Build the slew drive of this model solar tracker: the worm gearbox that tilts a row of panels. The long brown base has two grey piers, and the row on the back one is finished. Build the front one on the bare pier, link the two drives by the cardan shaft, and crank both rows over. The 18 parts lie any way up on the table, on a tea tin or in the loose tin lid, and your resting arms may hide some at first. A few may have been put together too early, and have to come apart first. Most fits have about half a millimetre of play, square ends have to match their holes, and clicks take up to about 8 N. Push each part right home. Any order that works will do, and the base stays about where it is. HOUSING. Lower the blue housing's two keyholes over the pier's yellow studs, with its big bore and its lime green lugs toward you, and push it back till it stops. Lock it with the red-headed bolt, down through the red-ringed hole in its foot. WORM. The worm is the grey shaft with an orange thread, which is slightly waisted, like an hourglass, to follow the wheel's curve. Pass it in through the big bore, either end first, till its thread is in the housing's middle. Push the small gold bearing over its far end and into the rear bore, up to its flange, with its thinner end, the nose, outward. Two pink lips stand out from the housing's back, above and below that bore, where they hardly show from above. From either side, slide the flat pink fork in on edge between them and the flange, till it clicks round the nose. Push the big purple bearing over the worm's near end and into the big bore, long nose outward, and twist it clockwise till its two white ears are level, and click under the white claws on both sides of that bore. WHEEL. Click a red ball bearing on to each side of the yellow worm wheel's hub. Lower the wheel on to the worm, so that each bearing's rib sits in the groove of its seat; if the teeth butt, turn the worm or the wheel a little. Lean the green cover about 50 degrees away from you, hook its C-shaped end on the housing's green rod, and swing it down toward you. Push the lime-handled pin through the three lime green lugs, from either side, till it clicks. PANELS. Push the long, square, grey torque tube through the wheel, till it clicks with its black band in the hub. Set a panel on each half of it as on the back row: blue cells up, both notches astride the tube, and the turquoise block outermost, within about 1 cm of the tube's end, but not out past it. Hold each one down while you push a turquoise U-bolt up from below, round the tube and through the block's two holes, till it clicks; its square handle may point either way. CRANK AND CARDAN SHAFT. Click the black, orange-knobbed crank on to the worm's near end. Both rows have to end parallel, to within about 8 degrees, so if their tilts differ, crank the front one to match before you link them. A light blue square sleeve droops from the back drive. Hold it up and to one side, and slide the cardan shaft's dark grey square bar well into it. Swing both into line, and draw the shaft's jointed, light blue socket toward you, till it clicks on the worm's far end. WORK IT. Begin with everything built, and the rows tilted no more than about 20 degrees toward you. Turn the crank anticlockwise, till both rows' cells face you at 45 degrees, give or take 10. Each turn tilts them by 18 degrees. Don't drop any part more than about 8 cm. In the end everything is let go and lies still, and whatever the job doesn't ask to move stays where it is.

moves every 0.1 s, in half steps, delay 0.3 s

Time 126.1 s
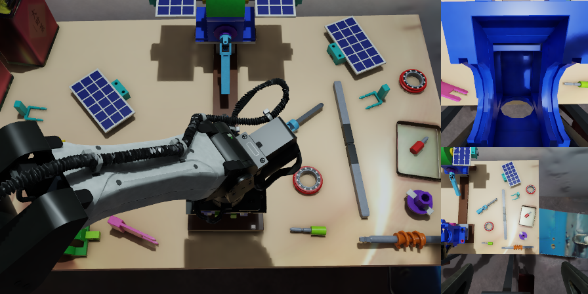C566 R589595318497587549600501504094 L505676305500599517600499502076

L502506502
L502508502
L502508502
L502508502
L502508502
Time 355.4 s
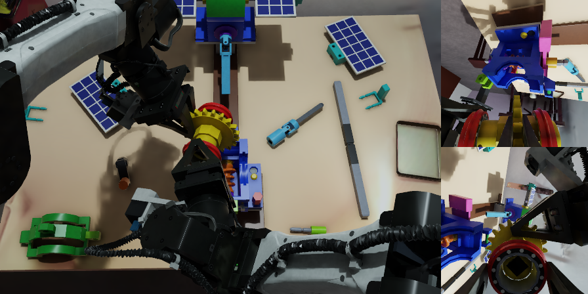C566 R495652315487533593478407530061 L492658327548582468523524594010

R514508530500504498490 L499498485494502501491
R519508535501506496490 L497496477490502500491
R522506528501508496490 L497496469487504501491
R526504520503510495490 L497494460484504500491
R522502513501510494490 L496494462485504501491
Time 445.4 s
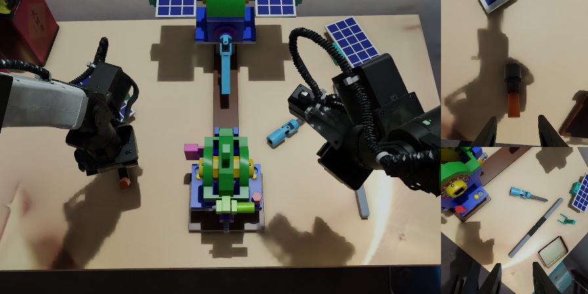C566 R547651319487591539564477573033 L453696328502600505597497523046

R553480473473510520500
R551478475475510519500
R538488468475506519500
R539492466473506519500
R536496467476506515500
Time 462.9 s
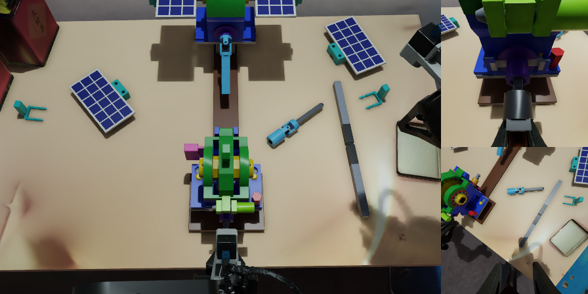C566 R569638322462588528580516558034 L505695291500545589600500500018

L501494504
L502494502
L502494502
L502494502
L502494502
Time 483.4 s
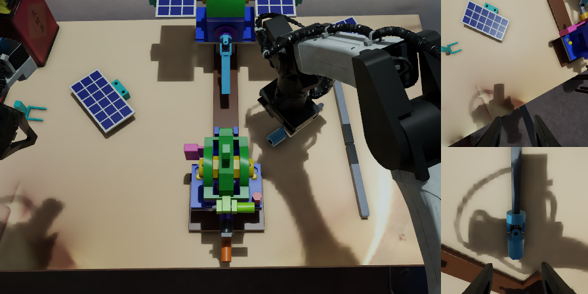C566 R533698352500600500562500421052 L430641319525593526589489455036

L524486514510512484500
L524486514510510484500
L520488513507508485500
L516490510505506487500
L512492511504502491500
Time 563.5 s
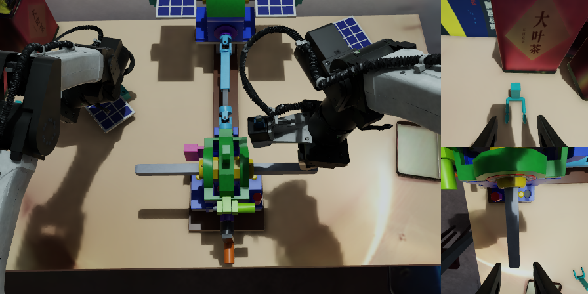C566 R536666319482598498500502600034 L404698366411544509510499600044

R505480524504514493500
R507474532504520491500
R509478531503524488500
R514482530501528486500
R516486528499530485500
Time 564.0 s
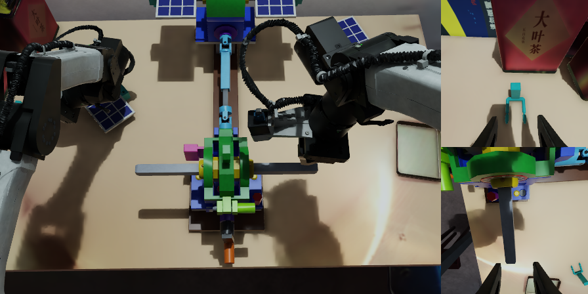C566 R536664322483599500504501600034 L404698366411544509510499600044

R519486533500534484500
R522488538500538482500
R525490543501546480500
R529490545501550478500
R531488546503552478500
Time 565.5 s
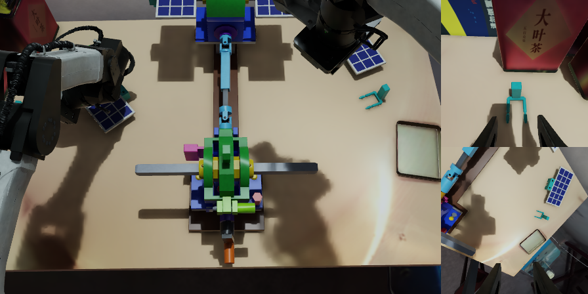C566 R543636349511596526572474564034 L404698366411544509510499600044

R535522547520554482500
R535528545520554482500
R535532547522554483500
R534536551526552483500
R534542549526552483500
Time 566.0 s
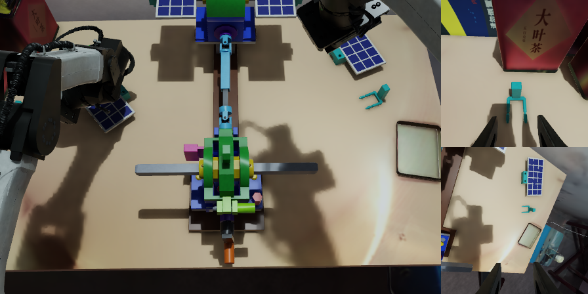C566 R548633356525592531587465535034 L404698366411544509510499600044

R536548551528552484500
R532552557532552485500
R533560555534550485500
R530564558538550486500
R528572558540548485500
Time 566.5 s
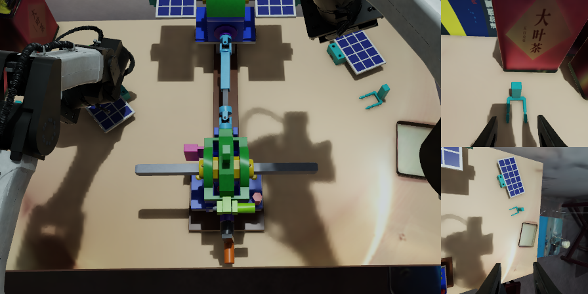C566 R553636362539586533591458502034 L404698366411544509510499600044

R528580558542548485500
R531588552544548485500
R532596548544546485500
R536606539545544483500
R538618531543544483500
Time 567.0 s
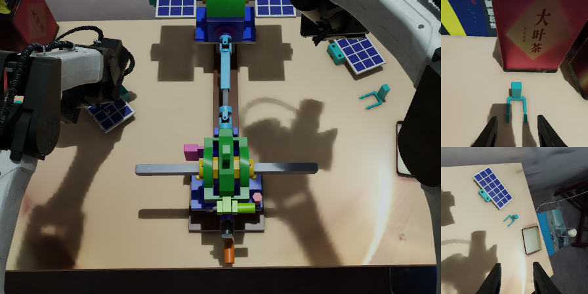C566 R557645369552578534585457469034 L404698366411544509510499600044

R530596521533532483500
R531594517535530483500
R536594514538532484500
R532584511532526485500
R536598504533526483500
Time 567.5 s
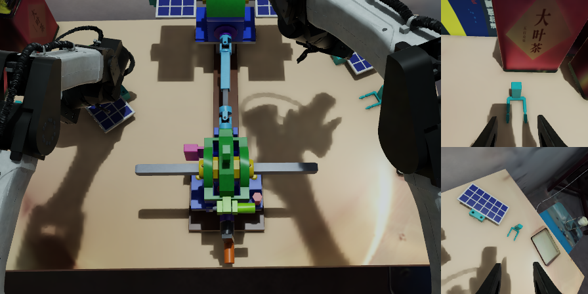C566 R561659374564568536572464441034 L404698366411544509510499600044

R539606499535528481500
R535590498531522482500
R539598492533524483500
R543598489537524482500
R539586490533522483500
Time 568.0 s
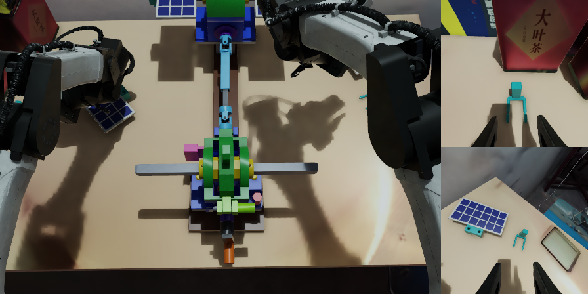C566 R565671376571559538560476424034 L404698366411544509510499600044

R545592483531520482500
R543586481531518482500
R544582479529516482500
R537570482522514483500
R535562483518510484500
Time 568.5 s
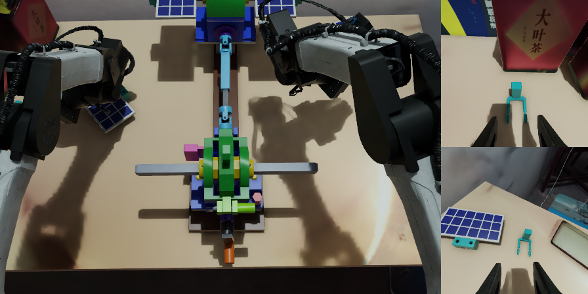C566 R570683375577551538549489414034 L404698366411544509510499600044

R533554483514508485500
R533554483512506484500
R531554480508506483500
R530556476504506484500
R528554476502504484500
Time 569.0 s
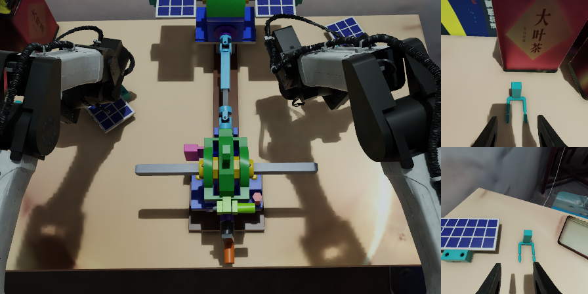C566 R574690375581545539543501410034 L404698366411544509510499600044

R529552474502504484500
R529552474502504484500
R527550473500504484500
R523544472498504483500
R521540472496502483500
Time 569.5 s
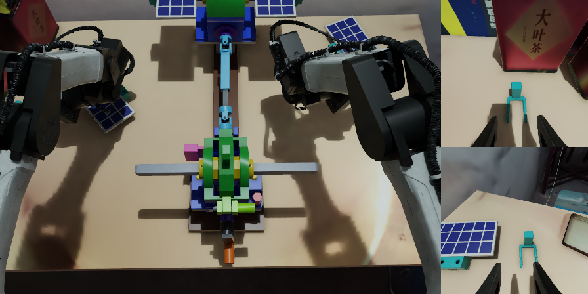C566 R576693376581543539541505409034 L404698366411545509510499600044

R518538473495502485500
R518536473495502485500
R519536471493502484500
R516534473493502486500
R512520484496502491500
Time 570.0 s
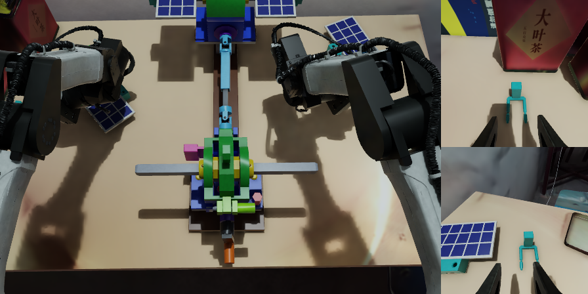C566 R577695376582542539540507409034 L404698366411545509510499600044

R505502497
R501492504
R499492504
R499494504
R499496504
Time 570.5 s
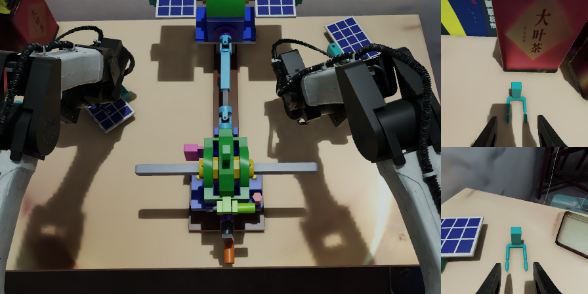C566 R580700372585537537539501408034 L404698366411545509510499600044

R497496503
R497496503
R497496503
R497496503
R497496503
R503498505500500500510 L496502501
R506500508500500500510 L491504502
R510502509500498500505 L487508503
R514504511 L483508502
R514508509 L481510502
R515510505 L481510502
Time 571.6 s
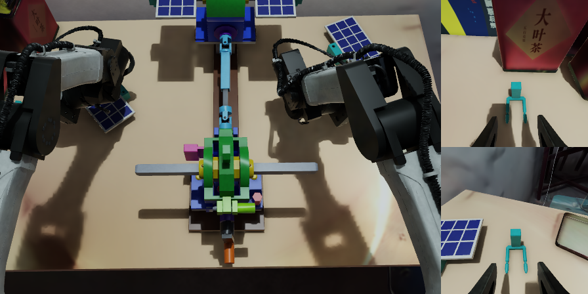C566 R580700372585537537539502408044 L404699366411545509510498600044

R514512503 L483510504
R514514503494498499500 L484508507
R514516501494498499500 L484508507
R514518501494498499500 L483508504
R514520501494498499500 L483510504
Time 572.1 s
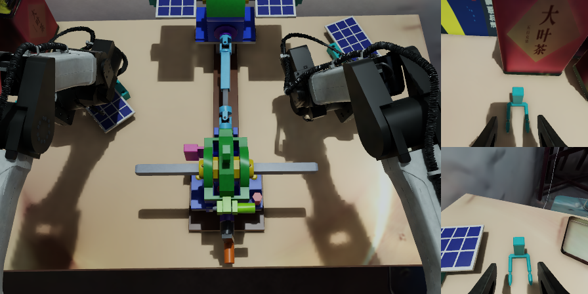C566 R583699374585536537539504408044 L400700366411545509509498600044

R514524501492496498500 L483510504
R516526500492496498500 L480510506
R518530500492496498500 L481512504
R519534496492496498500 L479512503
R519538496490496500500 L478512505
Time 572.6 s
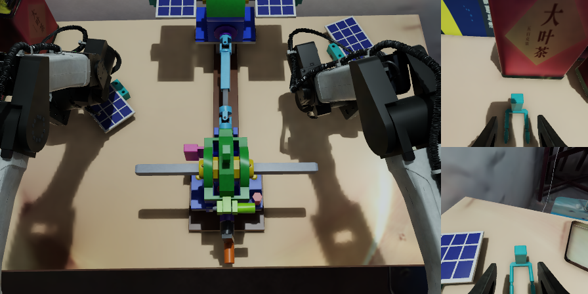C566 R586699376586536537538504408044 L397701366411545509509498600044

R514536493490496500500 L485510505
R512536494490496500500 L488510506
R511536496492496500500 L491510504
R511536496491496502500 L491510502
R509534496491496502500 L488512499
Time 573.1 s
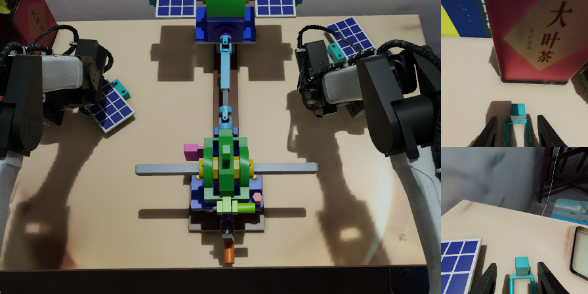C566 R590700378586535537538504408044 L394703367411545509509498600044

R503528495493496503500 L486514499
R499528496493496503500 L490512500
R497528493493496503500 L494510501
R497530493491496502500 L496510499
R497526495493496503500 L498510500
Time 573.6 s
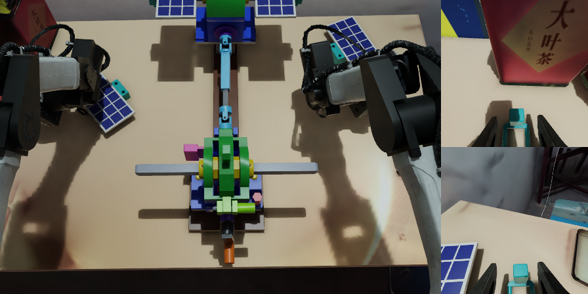C566 R592701378587534536537504407044 L392703367411545509509498600044

R497518497495496503500 L498510498
R496508501 L498510498
L498510498
L497510497
L499510496
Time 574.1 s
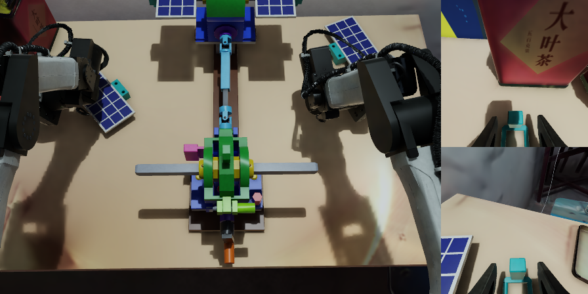C566 R592704377586536537539501408044 L392703367411545510510498600044

L497510495
L499510494
L499510494
L499510494
R500498500500500500460 L499508494498500502460
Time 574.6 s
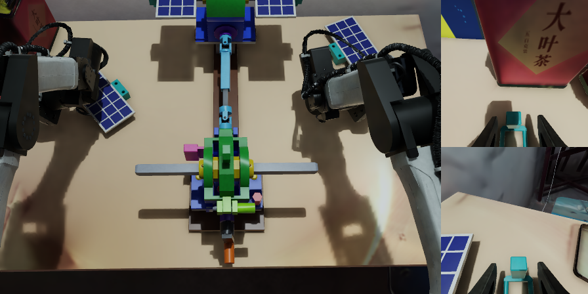C566 R591705377585536537539501408044 L392703368411545510510498599044

R500498500500500500460 L499508496498500502460
R500498500500500500479 L499506496500500502479
R500496500500500500486 L501506496500500500486
R500496500500500500486 L501506496500500500486
R500496500500500500486 L501506496498500500486
R500498500 L501506496
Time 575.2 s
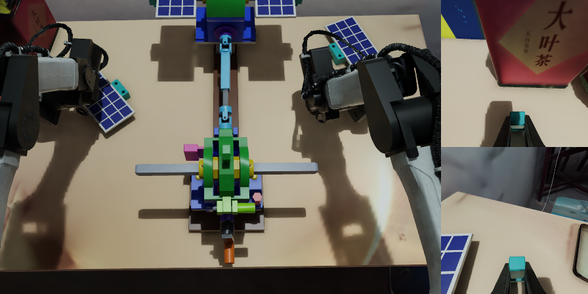C566 R591705377585537537539501408015 L392703368411544510510498599015

L501506496
L500506498
L500506498
L501506496
L500506498
L500506498
L500506498
L500506498
L500506498
L500506498
L502504498
L502504498
R500482500 L502504498
R500466500 L502504498
R498442502498498500490 L500504498
R494418509498498500490 L502504498
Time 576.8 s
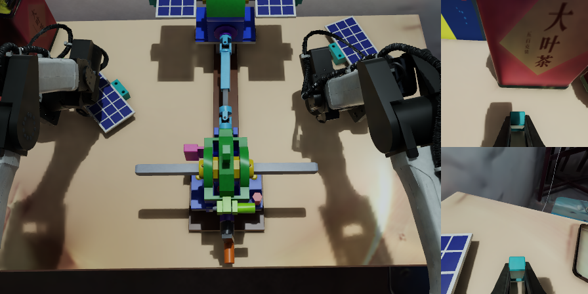C566 R591705377585536537539501408015 L392703368410543510510498599015

R488412518488492499490 L502504498
R481418520480486499490 L502504498
R477438511467480501490 L500504498
R477456501455476498490 L500504498
R474464496451474499490 L500504498
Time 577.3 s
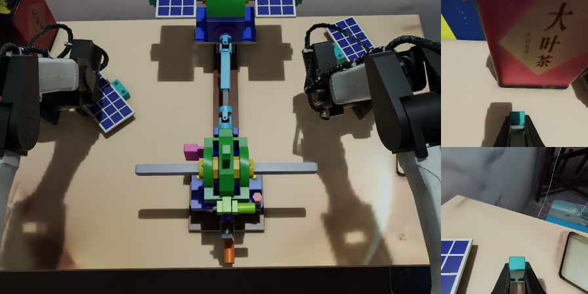C566 R592697376585538536541496409015 L392703368410543510510498599015

R470464497449472499490 L502504498
R468460497451470499490
R464458496451470499490
R465458492451468499490
R465460490451468499490
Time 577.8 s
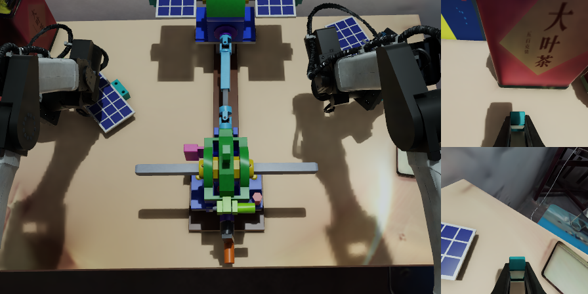C566 R589693375581547536552473419015 L391703368410543510510498599015

R465462490453466500490
R466464486453466500490
R467468484453466500490
R465468482453466500490
R466472480452464502490
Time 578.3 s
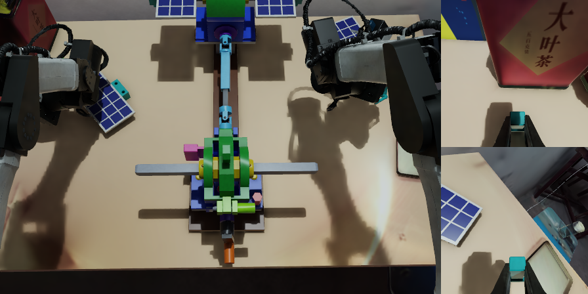C566 R585689372574558534564451441015 L391703368410543510510498599015

R466472480452464502490
R466474478454464502490
R465478476454464504490
R465480476456462504490
R465482474456462504490
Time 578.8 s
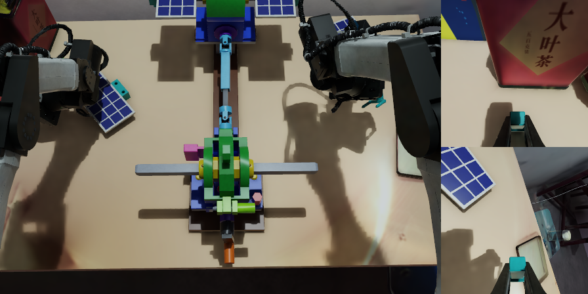C566 R580688368568567529573438472015 L391703368410543510510498599015

R465484472456462504490
R463488471456462506490
R464490469456462506490
R464492467455460508490
R464494467457460509490
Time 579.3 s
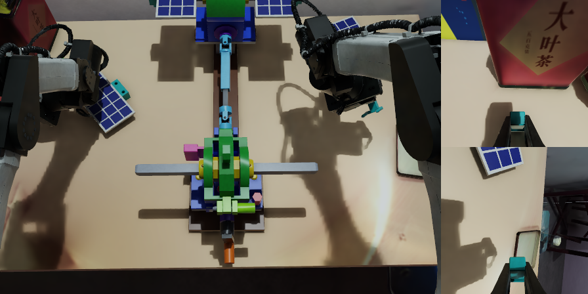C566 R576689362562575522576436506015 L391703367410543510510498599015

R465496465457460511490
R463498465459460511490
R463502465459460511490
R462506461458458513490
R462508461458458513490
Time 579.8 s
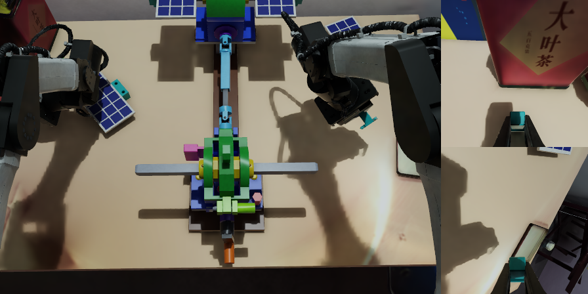C566 R572692355555583514574445539015 L391703367410543510510499600015

R463514457456458515490
R463516455456458515490
R466522451456458515490
R465528445454458514490
R468534443454460514490
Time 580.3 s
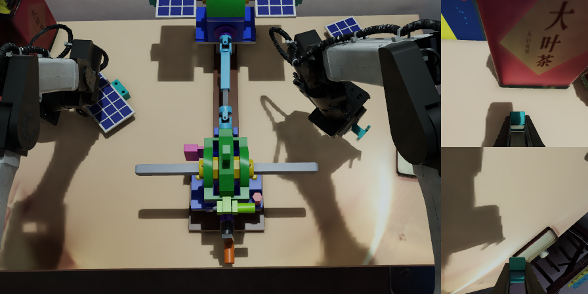C566 R567696349547588506564462567015 L391703367410543509510499600015

R470540442453462516490
R479538450460472512490
R482544451465476509490
R485542456470480507490
R485540460474484506490
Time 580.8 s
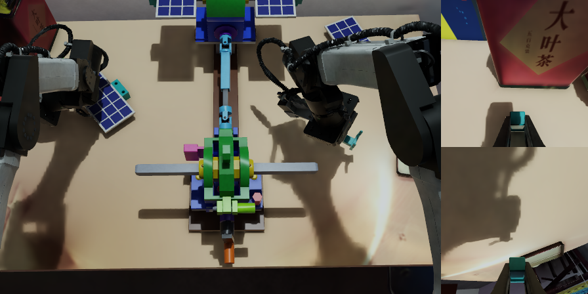C566 R562699344539592498548481586015 L391704367410543509510499600015

R486538462476486507490
R486536464478488505490
R489530469483492504490
R490524473485494503490 L500494500
R491520477487496503490 L500488500
